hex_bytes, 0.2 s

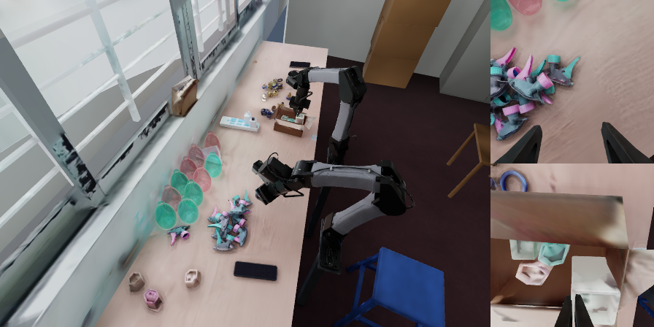R 283 828 1150, -1 99 12, 94 5 -35, 4. L 72 795 601, -38 82 43, 74 0 67, 62. Camera 949, 0 73 69, 100 0 0

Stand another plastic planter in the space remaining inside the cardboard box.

7F28018D28088067FCFFF80080080080080080051B
